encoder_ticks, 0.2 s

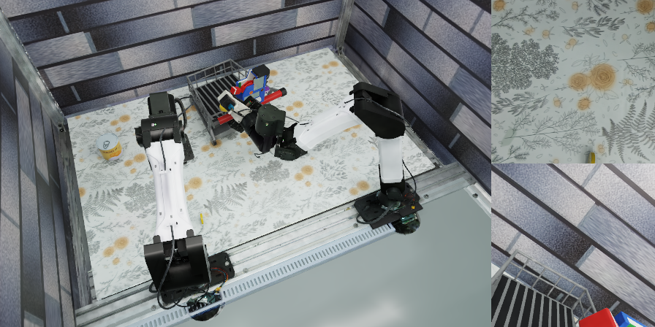R joints 59 109 62 54 51 -41, 372 47 241, 99 12 6, 7 -81 59, 0. L joints -11 62 73 -76 -4 -9, 226 273 233, 43 -1 -90, -1 -100 0, 19. Camera -344 303 955, 55 -22 -81, -38 -92 0
2714,3289,2748,2660,2631,1577,0,1925,2751,2879,1183,2005,1942,19

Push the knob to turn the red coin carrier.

2698,3223,2747,2602,2646,1727,0,1925,2751,2879,1183,2005,1942,19
